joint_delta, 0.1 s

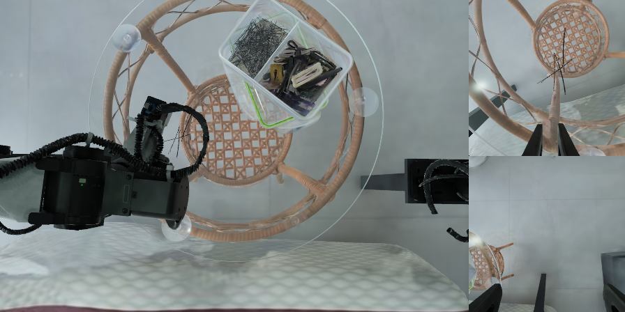R joints -12 76 98 -84 -6 -12, 271 -442 318, 48 0 -88, 1 -100 0, 94. L joints -95 82 48 -50 -17 -74, 28 151 66, 28 -12 -95, -34 -94 2, 14. Camera -9 4 704, 7 2 -100, 1 -100 -2

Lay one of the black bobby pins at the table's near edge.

L498505497491480494501
